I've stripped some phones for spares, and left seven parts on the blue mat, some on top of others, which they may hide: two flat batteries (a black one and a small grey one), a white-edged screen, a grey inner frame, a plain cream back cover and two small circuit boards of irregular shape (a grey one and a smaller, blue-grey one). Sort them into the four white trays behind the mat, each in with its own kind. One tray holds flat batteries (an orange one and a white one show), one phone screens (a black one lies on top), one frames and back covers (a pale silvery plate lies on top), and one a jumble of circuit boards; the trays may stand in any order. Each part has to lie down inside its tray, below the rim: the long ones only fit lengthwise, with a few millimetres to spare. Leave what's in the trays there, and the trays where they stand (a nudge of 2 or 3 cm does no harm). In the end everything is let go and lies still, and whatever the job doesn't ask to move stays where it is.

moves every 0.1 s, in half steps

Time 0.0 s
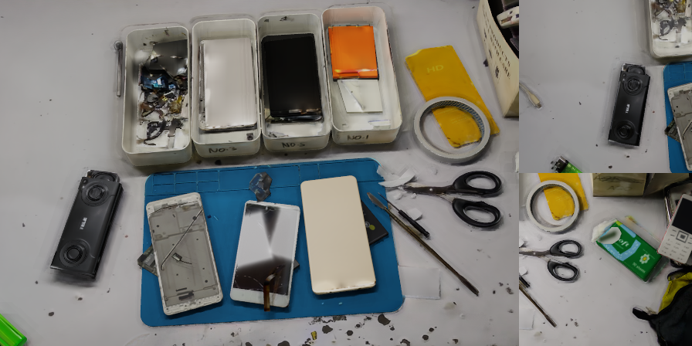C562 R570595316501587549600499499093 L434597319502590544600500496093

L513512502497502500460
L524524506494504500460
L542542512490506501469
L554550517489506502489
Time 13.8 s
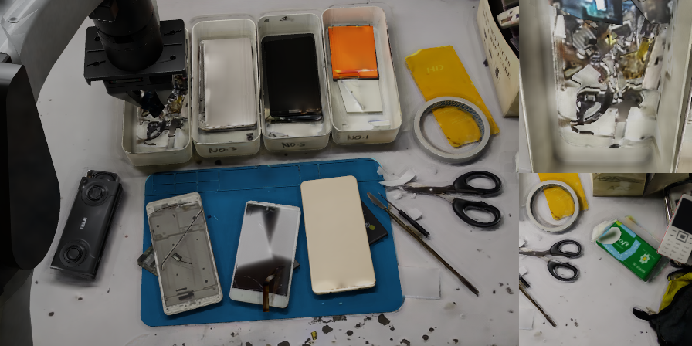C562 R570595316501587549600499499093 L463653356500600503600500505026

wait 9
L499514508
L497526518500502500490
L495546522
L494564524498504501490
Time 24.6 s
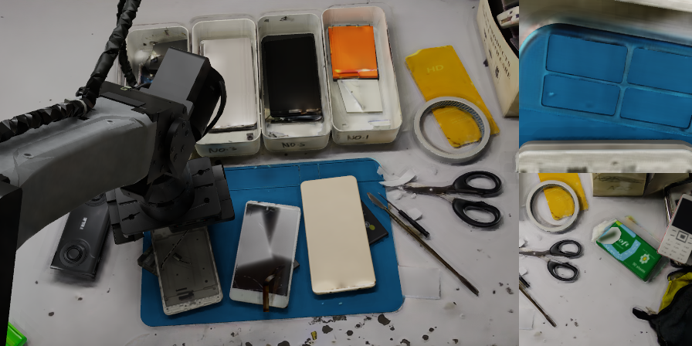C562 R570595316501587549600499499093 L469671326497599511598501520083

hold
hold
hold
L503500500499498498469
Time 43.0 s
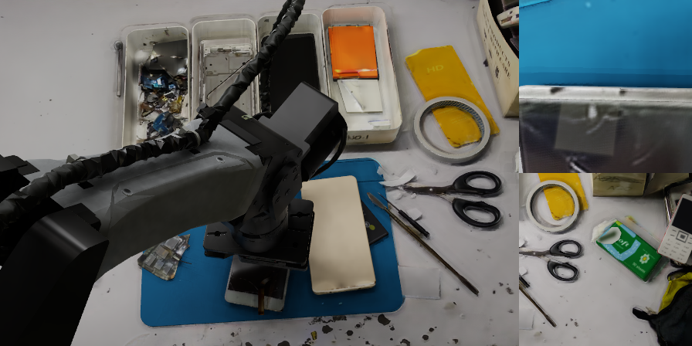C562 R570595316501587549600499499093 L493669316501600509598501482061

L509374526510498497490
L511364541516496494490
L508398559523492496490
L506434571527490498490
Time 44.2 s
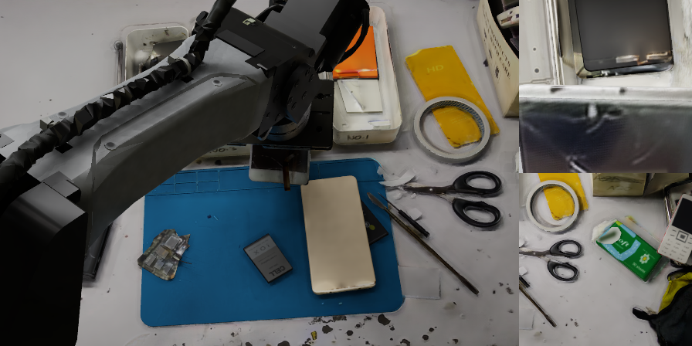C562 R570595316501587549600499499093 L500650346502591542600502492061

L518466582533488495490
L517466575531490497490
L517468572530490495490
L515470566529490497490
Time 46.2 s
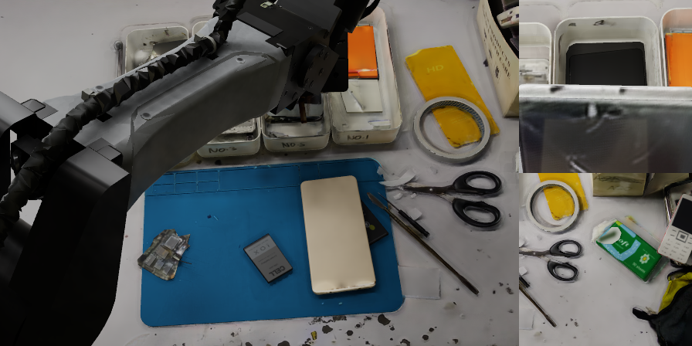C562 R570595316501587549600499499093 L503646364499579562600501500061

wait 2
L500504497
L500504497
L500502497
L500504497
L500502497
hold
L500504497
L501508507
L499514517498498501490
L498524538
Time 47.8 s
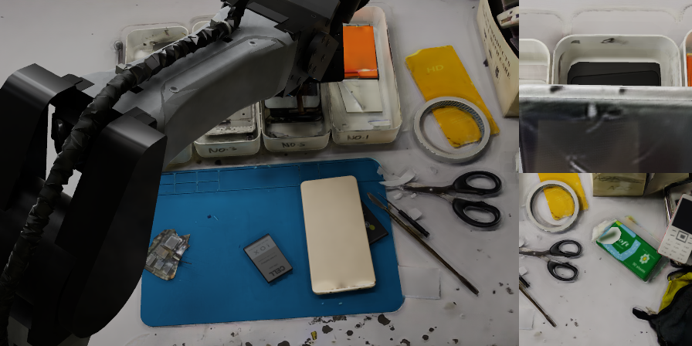C562 R570595316501587549600499499093 L502653371496579561600502503061

L506520516
L505526512
L501526507
L498528504
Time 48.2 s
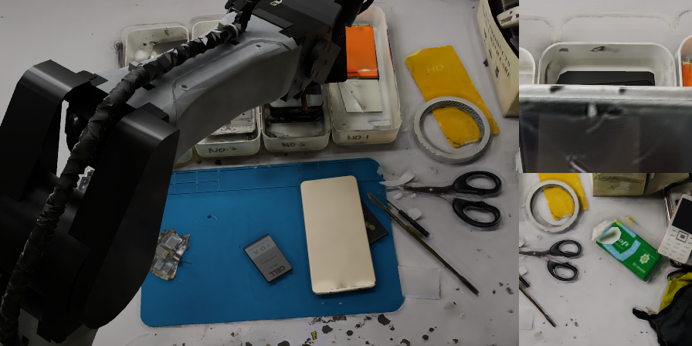C562 R570595316501587549600499499093 L504655373498578562600501503061

L496532498
L495530497
L493532495
L495532497
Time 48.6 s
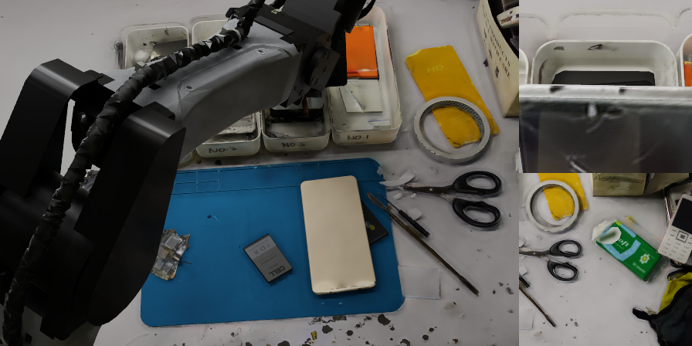C562 R570595316501587549600499499093 L504657373498578563600500503061

L493530495
L493530495
L493526495
L493522495
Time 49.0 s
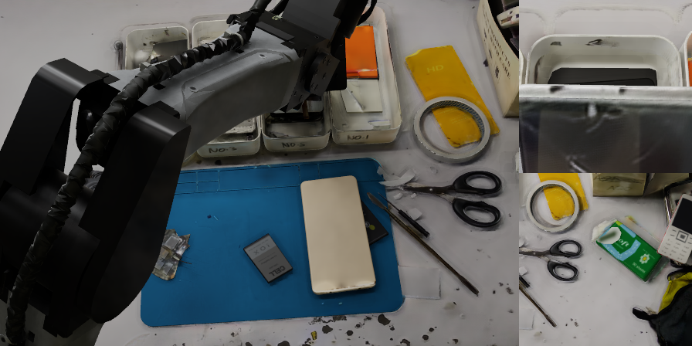C562 R570595316501587549600499499093 L504659373498578563600500503061

L493520495
L492520494496502501514
L492520494496502501513
L492520494496502501509
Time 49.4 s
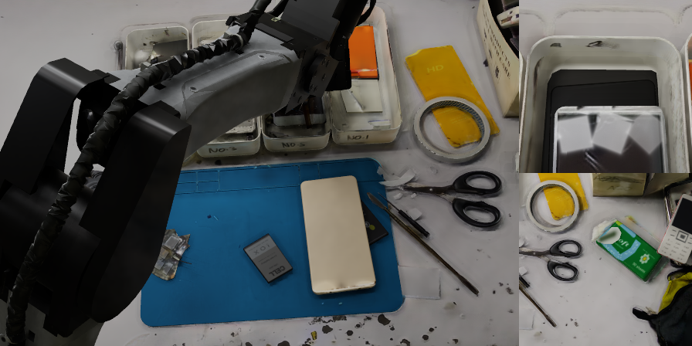C562 R570595316501587549600499499093 L503660374498578563600500503073

L493518492
L498512494
L502506496
L502502499
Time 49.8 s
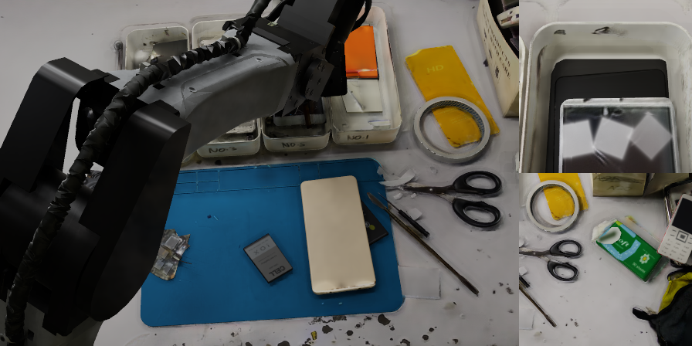C562 R570595316501587549600499499093 L503661373498579562600501502073

hold
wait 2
L500486497497500500500
L500472497494498500500
L507460471484498500500
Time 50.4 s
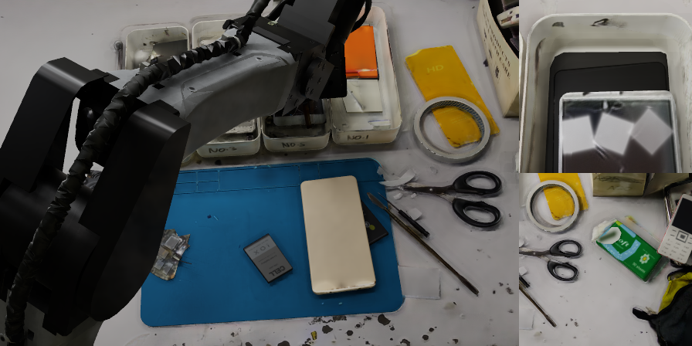C562 R570595316501587549600499499093 L503661372498580560600501502073

L514444449477498498500
L515446440477496498500
L516456420475496498513
L521458408476496497513
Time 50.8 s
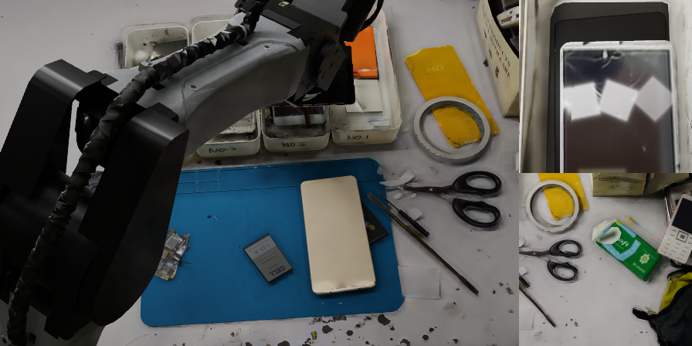C562 R570595316501587549600499499093 L504661364496587549600503503082

L523458398476496494507
L517456425485496495500
L513464420482494494500
L510476413479494497500
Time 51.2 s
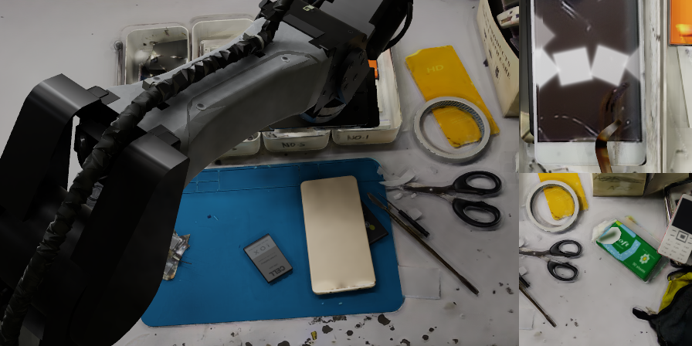C562 R570595316501587549600499499093 L508658354497591541600502502085

L511482396476494497500
L508476417482494497500
L511474414480494496500
L512472413480494496500
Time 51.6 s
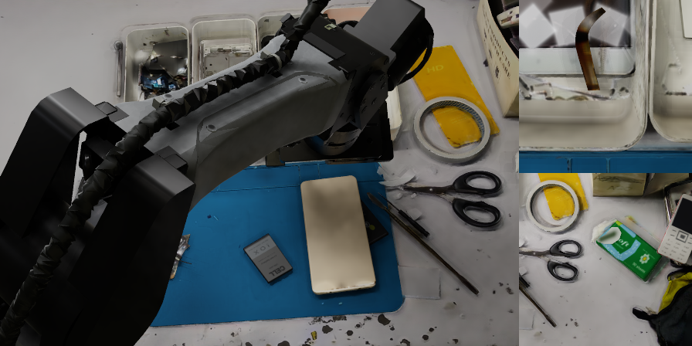C562 R570595316501587549600499499093 L510660342497595531600502503085

L510476404476494497500
L506474418480494498500
L506474424482494497500
L501476433485494497500
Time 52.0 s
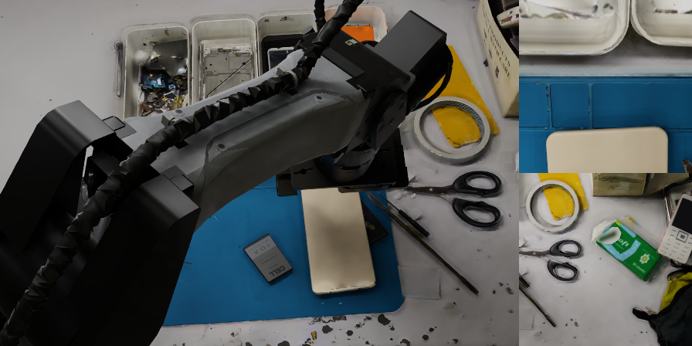C562 R570595316501587549600499499093 L513660332498598522600501504085

L498474436486494499500
L500472442489496499500
L501472449490496498500
L498472454492496499500
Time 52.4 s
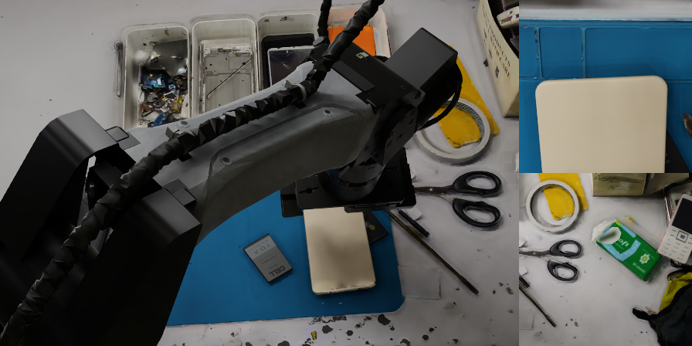C562 R570595316501587549600499499093 L514660326499599516600500505085

L495472460492496499500
L494472463493496501500
L496472461494496500500
L496472461494498500500
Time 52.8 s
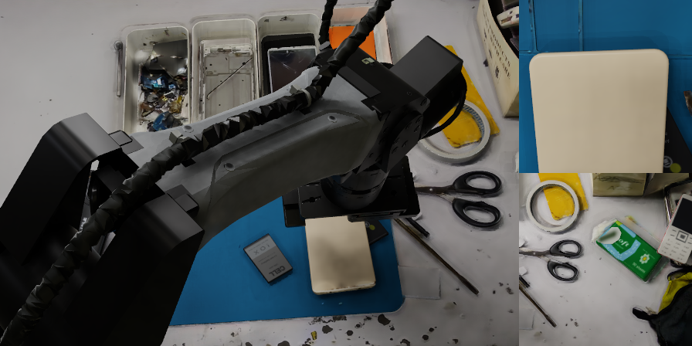C562 R570595316501587549600499499093 L515661323499599513600500506085

L495472467
L493470474
L492472481
L492470481
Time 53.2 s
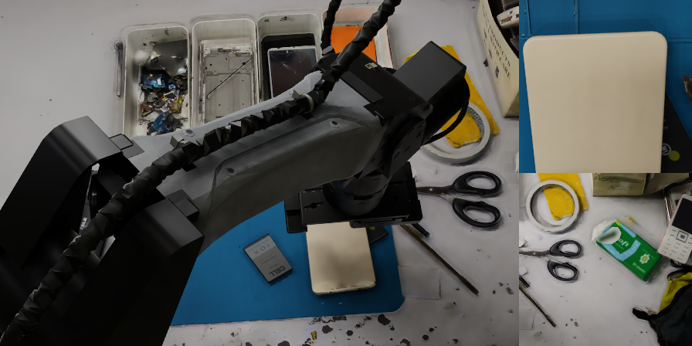C562 R570595316501587549600499499093 L515661322499599512600500505085

L492470481
L492470481
L493474485
L494486490
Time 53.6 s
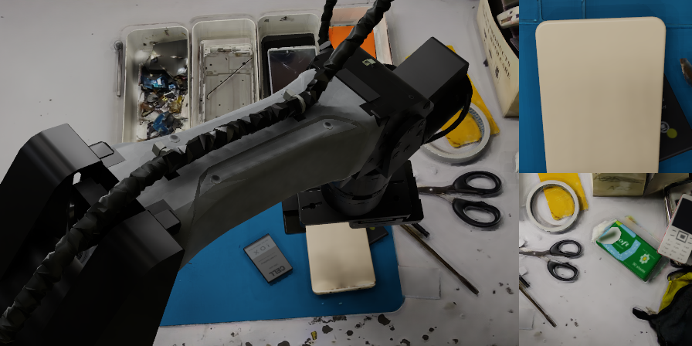C562 R570595316501587549600499499093 L515657320500599512600500506085

L495498494
L497504497
L500504500
hold
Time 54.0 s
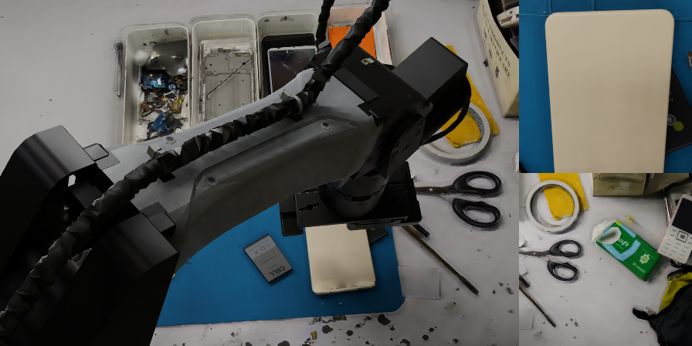C562 R570595316501587549600499499093 L514657320499599512600500507085

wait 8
L501514510500500500495
L500524518500500500495
L498540528
L498552531
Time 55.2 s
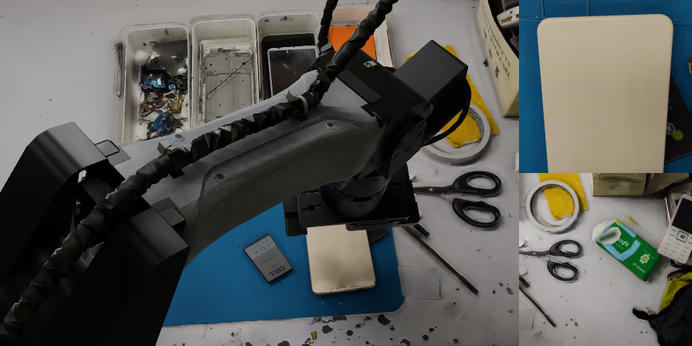C562 R570595316501587549600499499093 L515659321499599511600501506081

L495552534
L492538525
L496534517
L495532510
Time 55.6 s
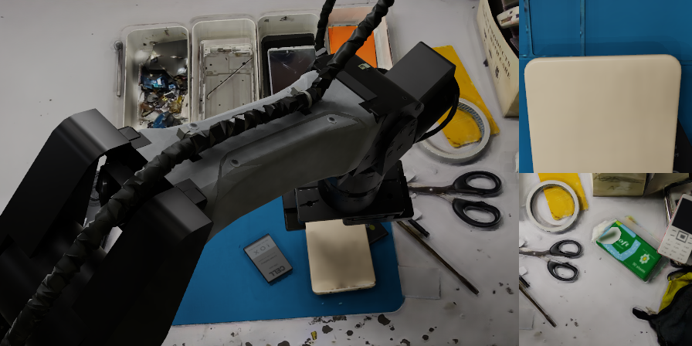C562 R570595316501587549600499499093 L514664324499599512600500507081

L495534507
L492534507
L492532507
L492530507
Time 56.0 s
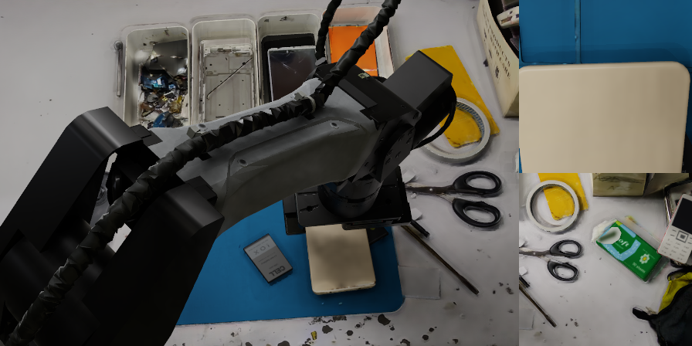C562 R570595316501587549600499499093 L515667324499599512600500506081

L491532505
L493532504
L493526504
L493520504
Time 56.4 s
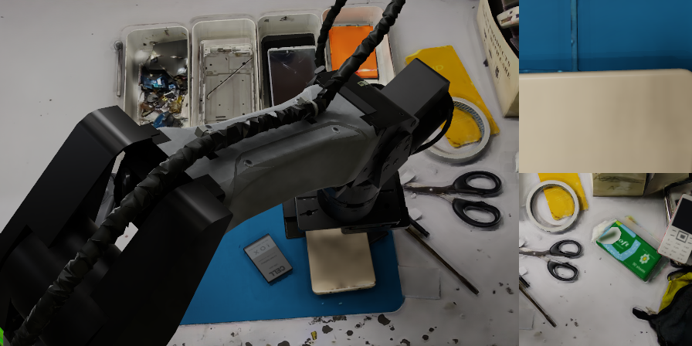C562 R570595316501587549600499499093 L515669324499599512600500506081

L491514505
L490514503
L491514502
L491514502
L491512502
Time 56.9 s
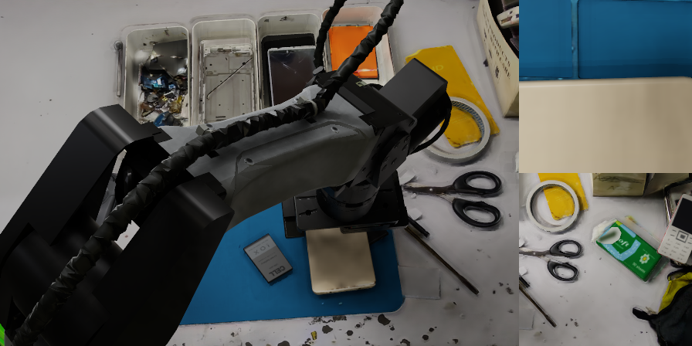C562 R570595316501587549600499499093 L514670325499599512600500506081

L493510501
L494508500
L494506500
L496506498
L496506498
L496506498
L496506498
L496506498
L496506498
L496506498
L496506498
L496506498
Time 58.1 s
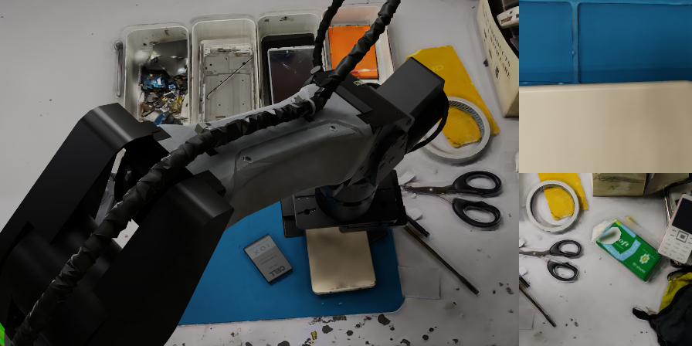C562 R570595316501587549600499499093 L514670325500599512600500506081

L496506498498500501474
L496506498498500501474
L493504498498500504486
L492504497498500504490
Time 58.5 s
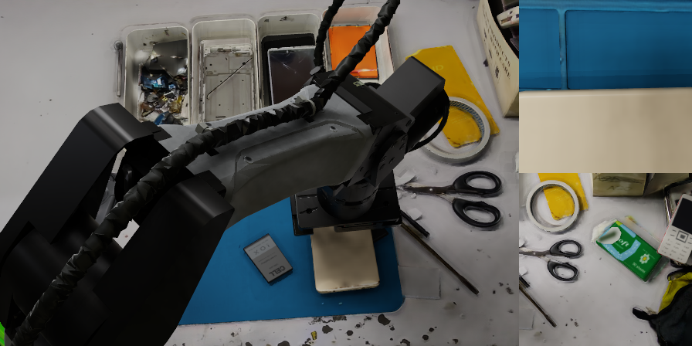C562 R570595316501587549600499499093 L515670325501599512600498506066

L492504497498500504490
L492504497498500504490
L492504497
L492504497
L492504497
L492504497
L492504497
L492504497
L492504497
L492504497
L492504497
L492504497
L492504497
L492504497
L492504497
L492488497
L492474497
L492438497
L493404498
L494372518506502498490
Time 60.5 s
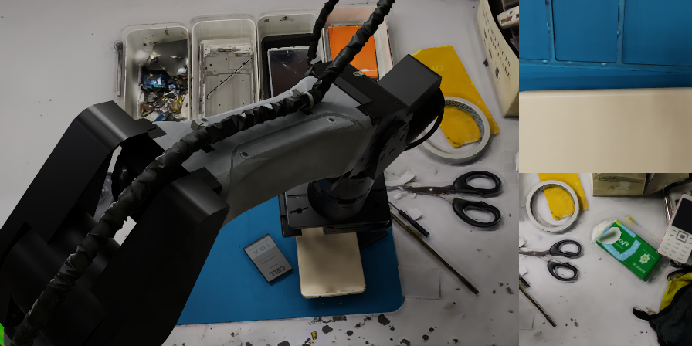C562 R570595316501587549600499499093 L511668323494600507600506506066

L501348541515502490490
L488366563522502486490
L474386575530502485490
L470402581534504484490
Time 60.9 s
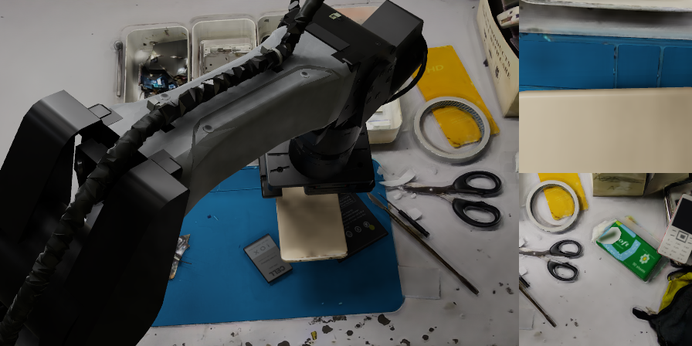C562 R570595316501587549600499499093 L504658331491599509599509507066

L491414566533506483490
L496418569534508481490
L495422578537508479490
L486422591540508479490
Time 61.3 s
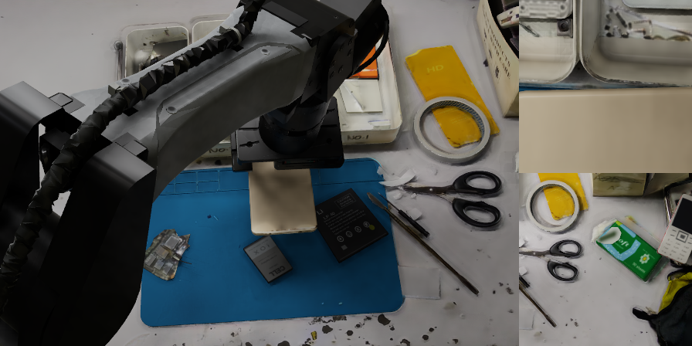C562 R570595316501587549600499499093 L497657338490599514599509506066

L494420582540506479490
L495416586543506479490
L497414589546508479490
L493412596546508479490
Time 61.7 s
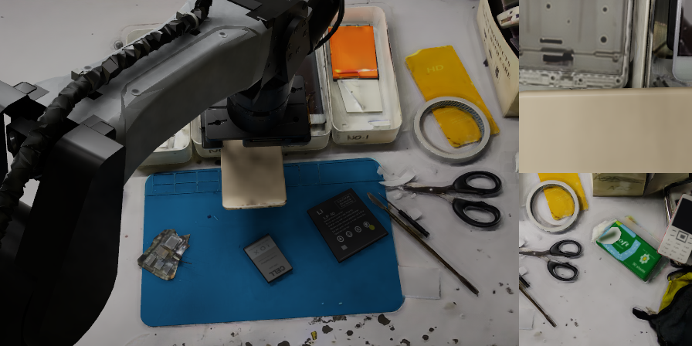C562 R570595316501587549600499499093 L490657346490597520599508506066

L496412588543506479490
L501412584541506480490
L510412576541508480490
L511412572540508482490
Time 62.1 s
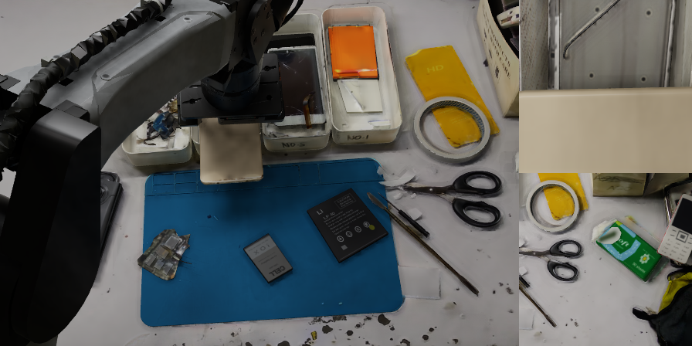C562 R570595316501587549600499499093 L484656353492596526600507506066

L512414569540506482490
L514414562538506483490
L518414558535506483490
L520414554535504483490
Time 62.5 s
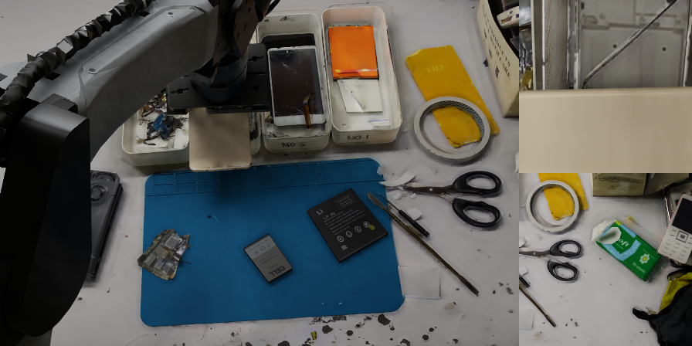C562 R570595316501587549600499499093 L481656357492595530600507505066

L521412556535504483490
L520412557535504483490
L518414555535504483490
L523414551535504483490
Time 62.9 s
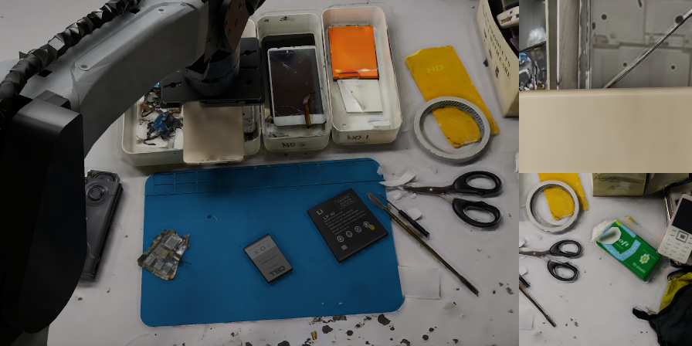C562 R570595316501587549600499499093 L480656359492594532600506504066

L528416548533504483490
L531416542531504484490
L531416539531502484490
L531416539530502482490
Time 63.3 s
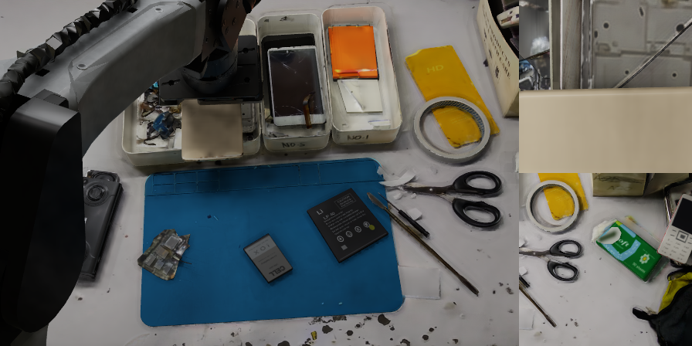C562 R570595316501587549600499499093 L480655360493594533600506504066

L531416539530502482490
L528420536528502484490
L527426532525502486490
L522446523518502487490
